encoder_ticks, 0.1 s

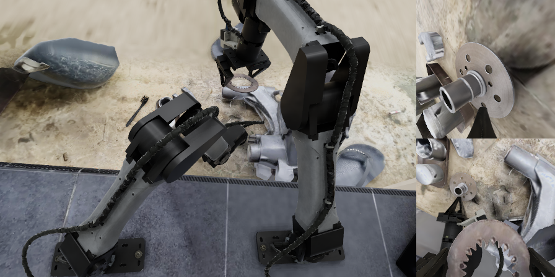R joints 12 136 127 -84 -8 -11, 435 -117 250, -8 12 -99, 38 -92 -14, 88. L joints -49 144 71 -3 -41 20, 354 -4 30, 61 30 -73, -65 -34 -68, 0. Camera 18 2 776, 41 -5 -91, -5 -100 3
2183,3601,3496,1091,1961,1923,88,1494,3687,2851,2019,1582,2270,0

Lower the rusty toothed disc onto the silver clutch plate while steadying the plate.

2205,3639,3484,1143,1899,1929,48,1489,3694,2851,2002,1571,2275,0
